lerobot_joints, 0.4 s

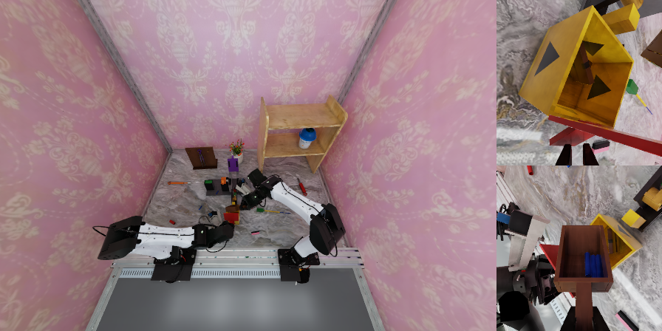R joints 38 86 67 -51 -35 6, 195 -27 165, -16 62 -77, 57 -58 -58, 12. L joints -78 76 30 -10 -26 -105, 132 30 64, 53 -41 -74, 38 -67 64, 11. Camera -111 -54 898, 62 0 -79, 0 -100 0
{"right_j1.pos": 38.4, "right_j2.pos": 86.2, "right_j3.pos": 66.9, "right_j4.pos": -51.1, "right_j5.pos": -35.3, "right_j6.pos": 5.9, "right_grip.pos": 13, "left_j1.pos": -78.1, "left_j2.pos": 76.1, "left_j3.pos": 30.1, "left_j4.pos": -9.7, "left_j5.pos": -26.3, "left_j6.pos": -104.6, "left_grip.pos": 12}

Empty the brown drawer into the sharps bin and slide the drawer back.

{"right_j1.pos": 36.0, "right_j2.pos": 93.3, "right_j3.pos": 74.8, "right_j4.pos": -60.8, "right_j5.pos": -42.9, "right_j6.pos": 14.3, "right_grip.pos": 1, "left_j1.pos": -78.1, "left_j2.pos": 76.1, "left_j3.pos": 30.1, "left_j4.pos": -9.7, "left_j5.pos": -26.3, "left_j6.pos": -104.6, "left_grip.pos": 11}
